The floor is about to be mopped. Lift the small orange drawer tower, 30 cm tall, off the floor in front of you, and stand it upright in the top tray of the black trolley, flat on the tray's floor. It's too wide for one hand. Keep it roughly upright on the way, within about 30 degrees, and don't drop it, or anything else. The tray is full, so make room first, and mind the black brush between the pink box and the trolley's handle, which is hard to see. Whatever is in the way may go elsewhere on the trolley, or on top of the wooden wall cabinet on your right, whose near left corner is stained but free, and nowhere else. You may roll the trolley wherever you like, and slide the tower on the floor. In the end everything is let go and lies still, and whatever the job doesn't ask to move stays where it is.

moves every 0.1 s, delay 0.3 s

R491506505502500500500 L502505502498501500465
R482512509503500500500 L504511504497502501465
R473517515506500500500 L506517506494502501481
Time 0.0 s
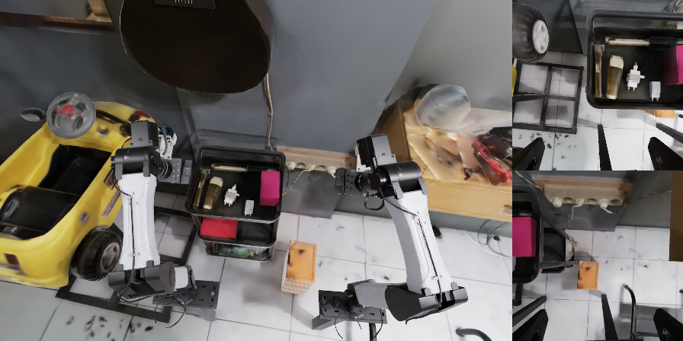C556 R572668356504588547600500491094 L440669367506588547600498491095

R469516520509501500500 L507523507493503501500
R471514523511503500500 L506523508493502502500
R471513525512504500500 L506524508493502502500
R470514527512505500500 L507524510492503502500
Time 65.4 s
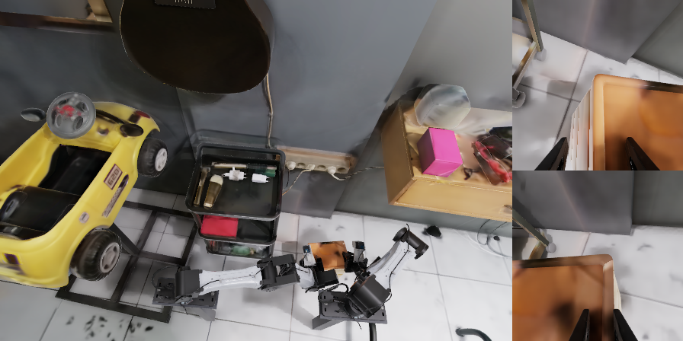C556 R608822355477558578597521513009 L567823351515563576595470507036

R505512491491504498500 L499504494495502503489
R505512491491504498500 L499504494495502503489
R505512491491504498496 L499504494495502503489
R505512491491504498496 L499504494495502503490
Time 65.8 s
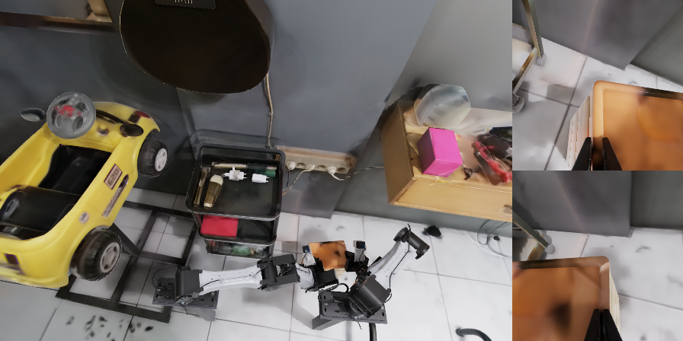C556 R609822355477558578597520513005 L566823352513561578595470507011

R505512491491504498496 L499504494495502503490
R505512491491504498496 L499504494495502503490
R505512491491504498496 L499504494495502503490
R504512491491504498496 L499504494496502503490
R505512491491504498496 L499504494496502502490
R504508492492504498496 L499499495496502502490
R504504493493503499496 L499494495496502502490
R504499494494503499496 L500489495497502502490
R503493495495502499496 L501484495498501503490
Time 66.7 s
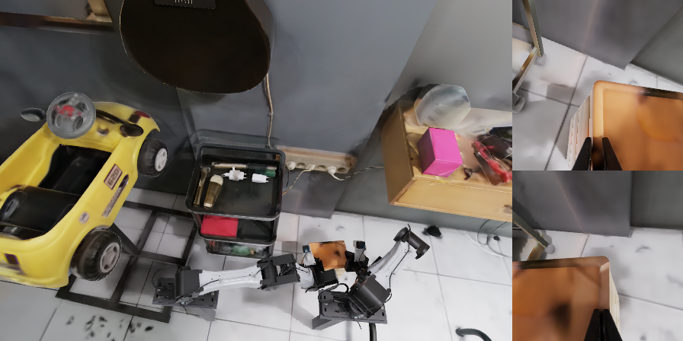C556 R609822355477558578597520513005 L566823352514562577595470507011

R504487498497502499496 L503481496
R505481502500501499496 L505478498
R506483505 L506478500503499501490
R507483509504500498496 L508479502504499500490
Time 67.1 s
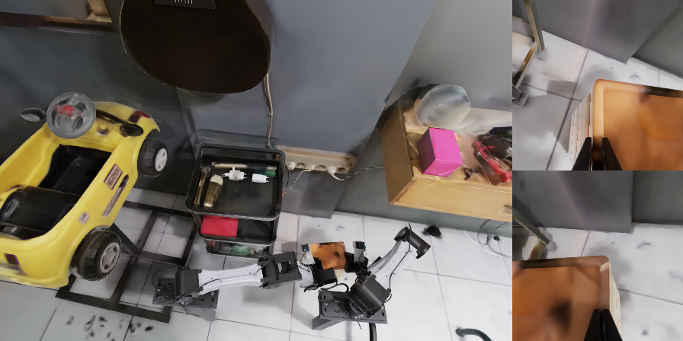C556 R608822353477561576597522512005 L565823351514566574596471507011

R509483511506499498496 L509479504505499499490
R509483511506499498497 L509478504505499498490
R509483512506499498497 L509478504505498498490
R509483512506499497497 L510478504505498498490
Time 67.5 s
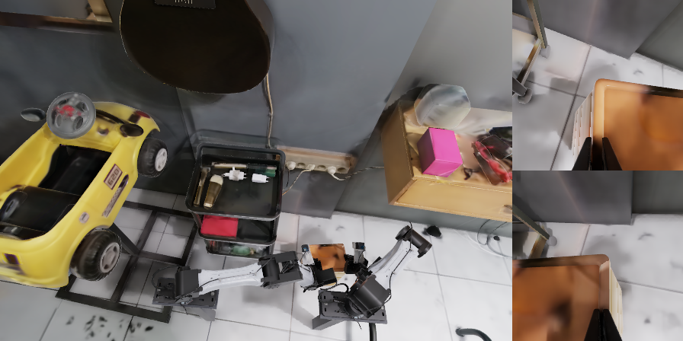C556 R607822351477565573597524509004 L564822350514568572596474507011

R510484513507499497497 L510479505506498498490
R510485514507499497497 L510480506506498498490
R509487514508499497497 L510482507506499498490
R509489513507500497497 L509484506506499498490
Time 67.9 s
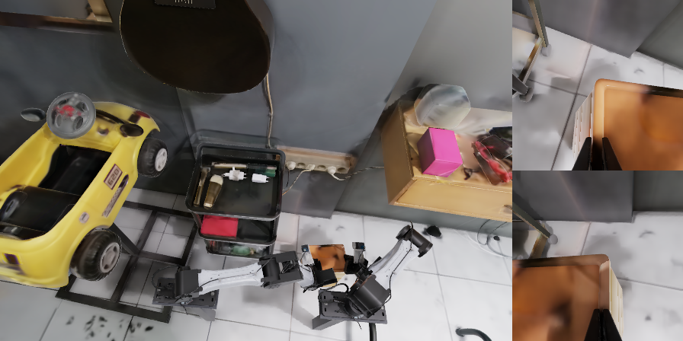C556 R607821350477566572597524509004 L564822349513569571596474507011

R508491511507500497497 L508486505505499498490
R508493510506500497497 L508488504504499497490
R508495508504500497497 L507491503503499497490
R507497506502500497497 L507494502501500497490
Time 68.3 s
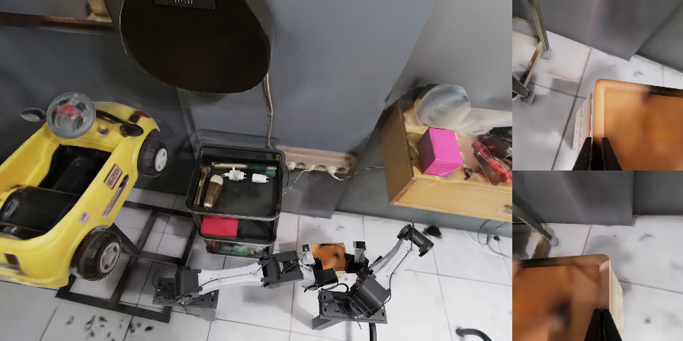C556 R607819352476564573596524510004 L564820350512567573597475507011

R506499503501500497497 L507495501500500497490
R505500502501501497497 L506496500500500497490
R505501501500501497497 L506497499499500497490
R505501501 L505498500
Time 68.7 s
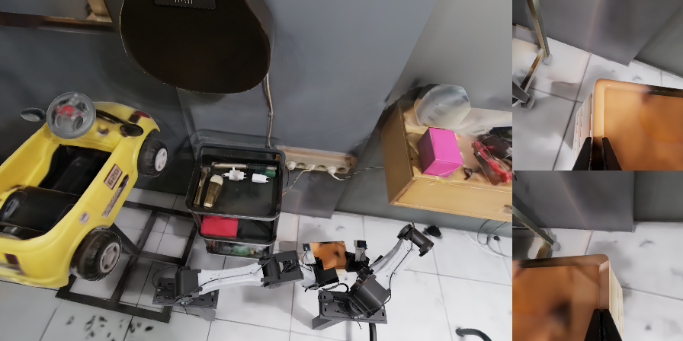C556 R607818353476561575596524511004 L564818351512565575597475507011

R504502501 L504498500
R504502500 L504499500
R504502500 L503499499
R503503500 L503500499
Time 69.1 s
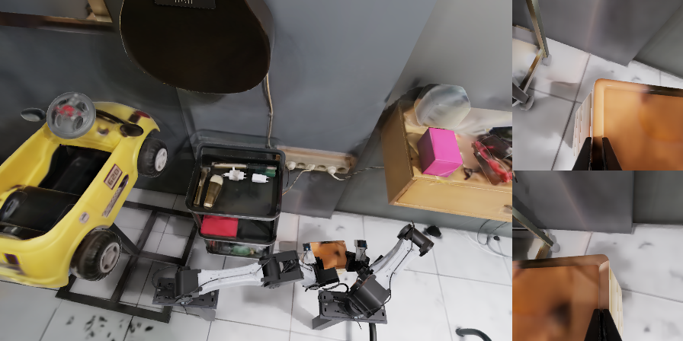C556 R608817353476561576596524511004 L565818351512565575596475507011

R503503499 L503500499
R503503499 L502500499
R502503499
R502502499
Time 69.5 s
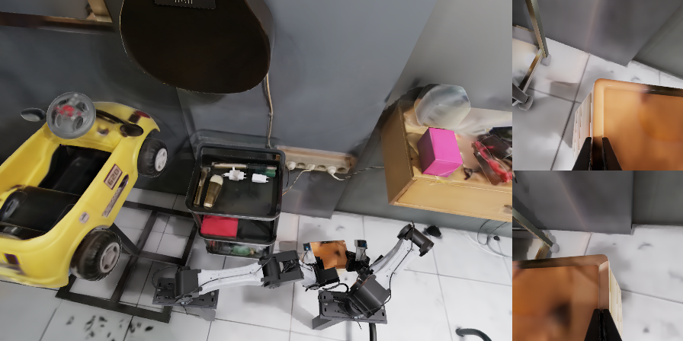C556 R608817354477561576597523511004 L565818351512565575596474507011

R501502499
hold
hold
hold
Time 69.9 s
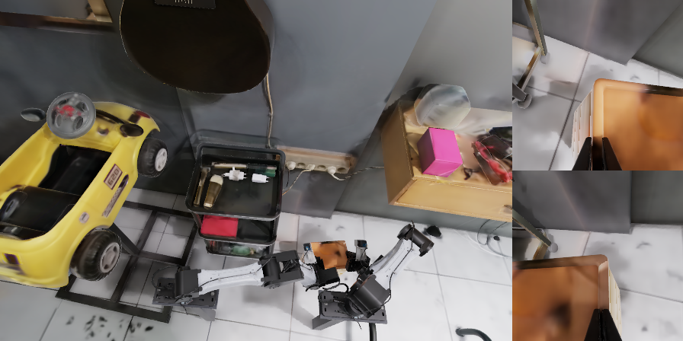C556 R608817354477561576597522511004 L565818351513566574596473507011

R498496500 L499494502
R496491501499499501497 L498488502
R492481501 L497478504501499500490
R489472503499498502497 L497469505
R486462504499497503497 L496459508502498499490
R482457504498497505497 L494452510502498499490
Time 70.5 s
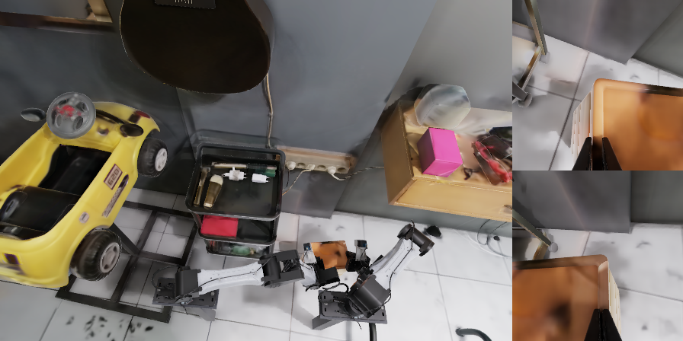C556 R608816353477562575597523510004 L565816350513566574596474507011

R477449504497497506497 L492443511502498498490
R472444503497496507497 L490437513502497498490
R469441502496496508497 L490433513502498498490
R466442499495497509497 L490432514502498498490
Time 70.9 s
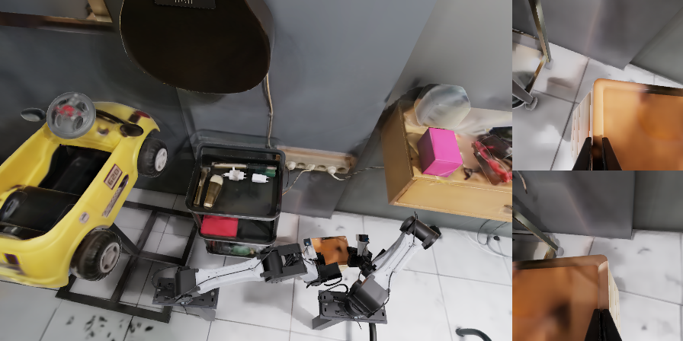C556 R606801356476562575597522512004 L563801352512566574596473509011

R463444496493497510497 L488432514
R461446493492497511497 L488432513501500498490
R460448491491497512497 L487433512
R461450489490498512497 L488434511501502498490
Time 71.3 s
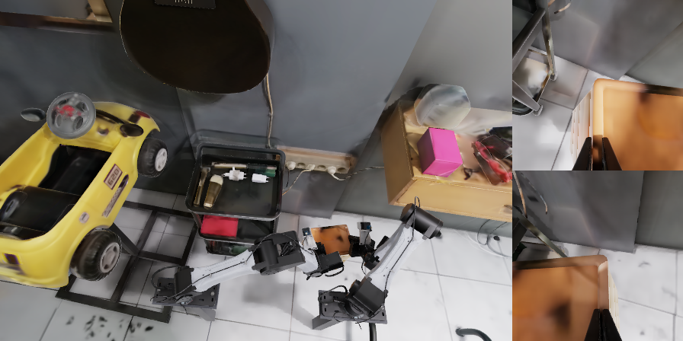C556 R602778361476560576597519515004 L559779356511566575595471511011

R463452488489499511497 L488435511500503498490
R465454487488500511497 L489436510500503498490
R467457486487500511497 L490437508499504498490
R469460484485501511497 L491439507498505498490
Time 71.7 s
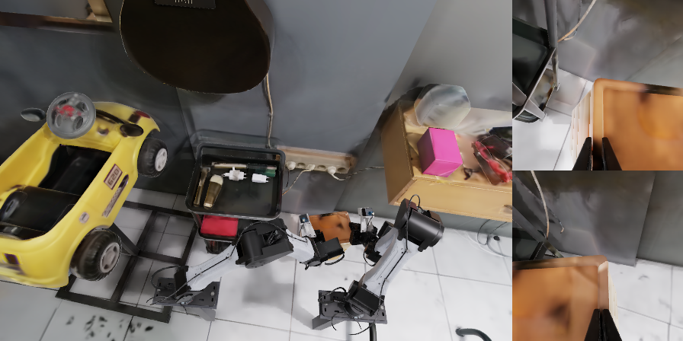C556 R596754366476558578597517517004 L554756360511564576594469512011

R471462484484501510497 L492440506498506498490
R473461486484502510497 L494440508498506498490
R476459487484502509497 L496438508498506497490
R478458488484502508497 L498437508499507497490
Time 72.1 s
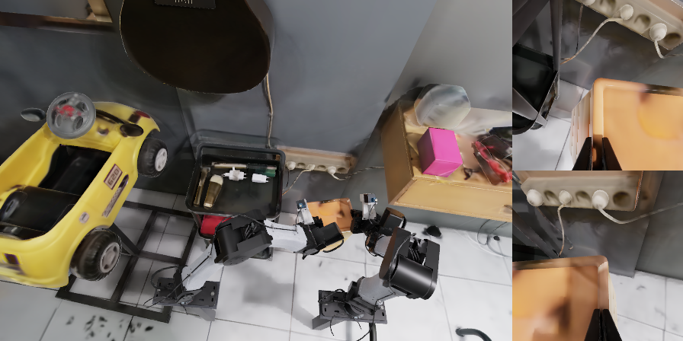C556 R592734368479556580598515516004 L550736362513563577594468510011

R481456488485503508497 L501435509499507497490
R482454489486504507497 L502433509500507497490
R483453488487504507497 L502433509500508497490
R484452489487504506497 L502433508500508497490
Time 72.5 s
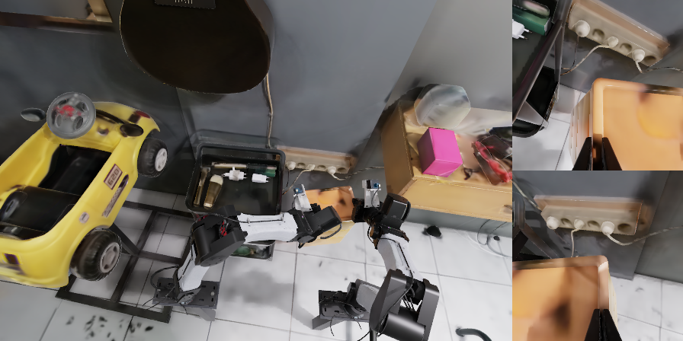C556 R588713369481557580598514514004 L546715364517563576594466507011

R484451489488505505497 L503433508500508496490
R484450489488505504497 L502433508500508496490
R484450489489505503497 L501434507500509495490
R483450490489505503497 L501436507500509494490
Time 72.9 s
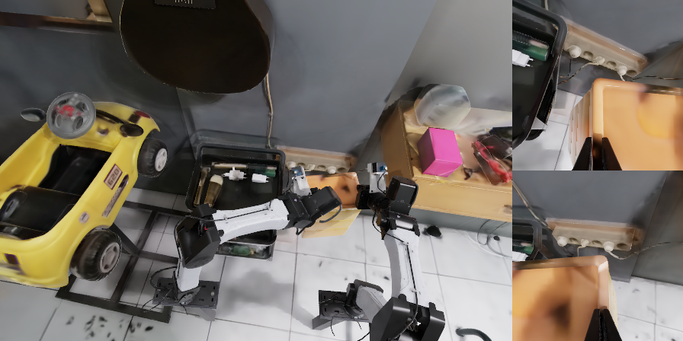C556 R586688370486558580599512509004 L543692367522563575593464503011

R481452492489505502497 L499438508500509494490
R480453494489505502497 L497439508500509495490
R476454494489506502497 L493440509500509495490
R473456495489506502497 L490441509500509495490
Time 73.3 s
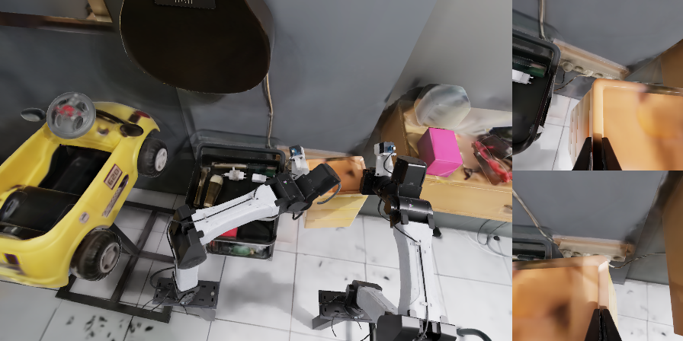C556 R583668369492558581600508504004 L541673369528561574592460499011

R467464497489507502497 L482448511500509497490
R462473499489508502497 L476456514499509499490
R462492501488508503497 L476474516499508502490
R465507503488507503497 L477487517498508504490
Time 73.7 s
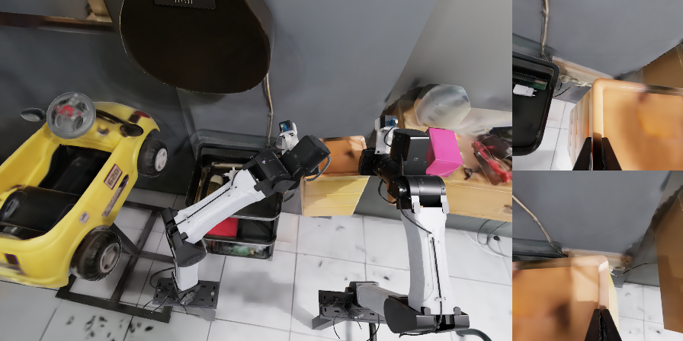C556 R573642370495557582600506502004 L531648371534559574590456494011

R469516503488508503497 L480496517498508505490
R481517500489507502497 L492499514500507503490
R478516502492506502497 L489498515502506503490
R474516504494505502497 L484497517503506504490
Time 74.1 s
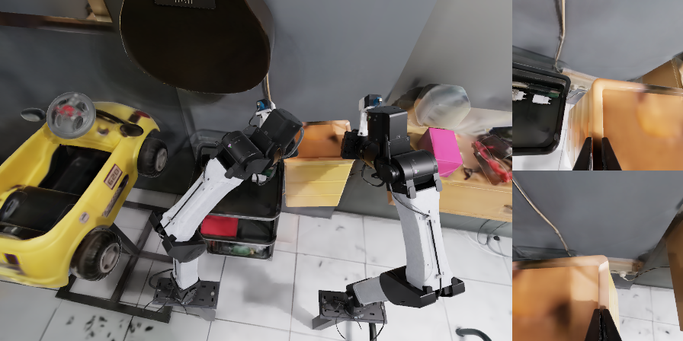C556 R561634373494558581600509500004 L519639374533561572591458493011

R467516508495505503497 L475496520503506505490
R474514508495504502497 L483495519504505504490
R473515509496504502497 L481497520504504504490
R472516509497504502497 L480498522505505504490
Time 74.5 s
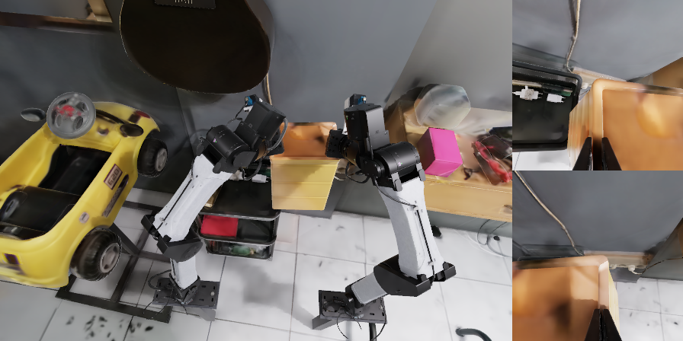C556 R550637374493561579599514498004 L508640376531565570593464493011

R467517511497505503497 L474499524505505505490
R475514511498505502497 L481496523506505505490
R475512511499505502497 L481495523506505505490
R478511510499505502497 L484496524506506505490
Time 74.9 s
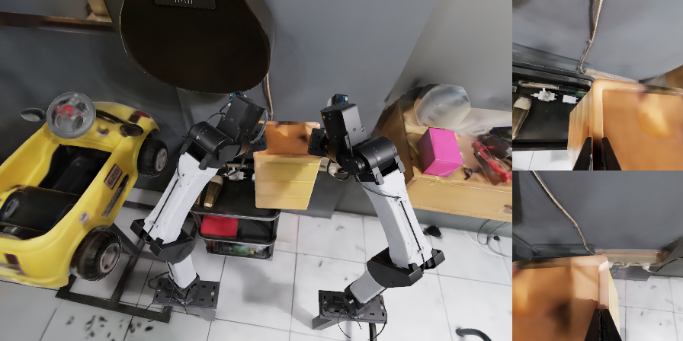C556 R540640377489562578598519498004 L497641379527567569595468494011

R478512510499505501497 L483497524505506505490
R485510509499505500497 L489496521506505504490
R487508507499505500497 L492496520506505503490
R490507506499505499497 L495496519505506502490
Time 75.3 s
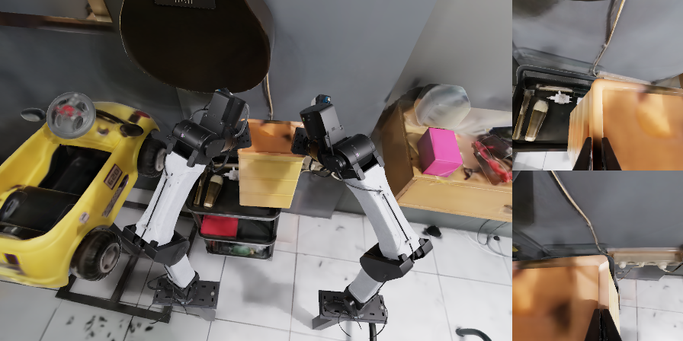C556 R531642379486562578597523498004 L489641381524568570596473494011

R491507506499506499497 L495496520505506502490
R492507506499506500497 L497497520505506502490
R495507505499506499497 L499497519505506502490
R496506505500505499497 L500496519505505502490
